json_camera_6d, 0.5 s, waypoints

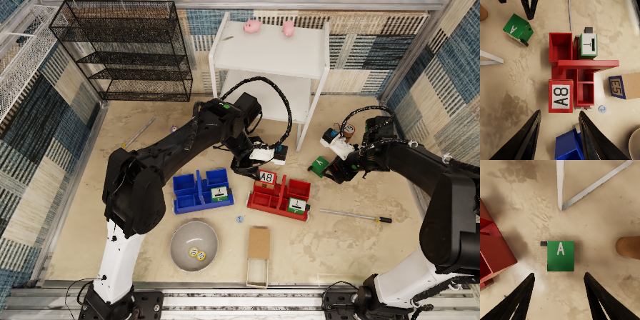R 292 19 779, -33 15 93, 73 -59 35, 72. L 55 28 717, 48 57 67, -26 82 -51, 52. Camera 744, -1 -52 -86
{"right": {"position": [0.292, 0.019, 0.779], "rotation": [-0.603, -0.793, -0.088, 0.727, -0.592, 0.349], "gripper": 0.072}, "left": {"position": [0.055, 0.028, 0.717], "rotation": [0.839, -0.066, -0.539, -0.261, 0.822, -0.506], "gripper": 0.052}}

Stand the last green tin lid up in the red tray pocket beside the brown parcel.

{"right": {"position": [0.281, 0.014, 0.813], "rotation": [-0.590, -0.800, -0.106, 0.739, -0.589, 0.326], "gripper": 0.072}, "left": {"position": [0.055, 0.028, 0.717], "rotation": [0.840, -0.066, -0.539, -0.261, 0.822, -0.506], "gripper": 0.051}}
